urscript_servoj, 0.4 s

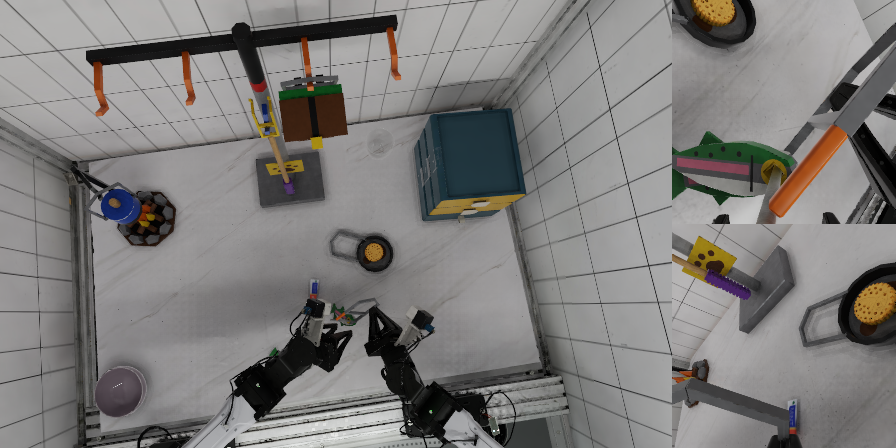R joints 42 51 13 15 25 65, 266 -162 140, 90 24 -36, -13 -63 -77, 4. L joints -54 93 52 3 10 -41, 235 -81 133, 30 -74 -60, -44 -66 60, 41. Camera 283 -74 1164, 19 -3 -98, -14 -99 0
servoj([0.7346, 0.8824, 0.2209, 0.2599, 0.4393, 1.1415]) # right
rq_move(244) # right
servoj([-0.9497, 1.6280, 0.9149, 0.0561, 0.1806, -0.7127]) # left
rq_move(144) # left

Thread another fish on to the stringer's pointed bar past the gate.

rq_move(255) # right
servoj([-0.9469, 1.6268, 0.9157, 0.0465, 0.1849, -0.7138]) # left
rq_move(141) # left
